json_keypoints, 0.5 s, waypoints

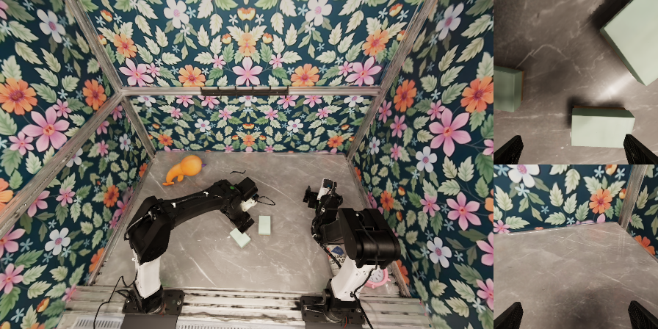R 423 -332 100, 95 -18 -24, -19 -98 -2, 93. L 278 25 78, 10 -6 -99, -70 -72 -2, 93. Camera -103 -46 853, 67 5 -74, 4 -100 -3
{"right": {"points": [308.3, -310.7, 129.1, 433.2, -276.5, 101.2, 412.2, -387.1, 98.6]}, "left": {"points": [265.9, 32.2, 197.3, 238.6, -15.8, 76.7, 317.0, 65.0, 79.4]}}

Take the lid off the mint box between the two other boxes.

{"left": {"points": [263.3, 27.3, 195.4, 227.6, -17.1, 75.7, 308.7, 60.9, 75.4]}}
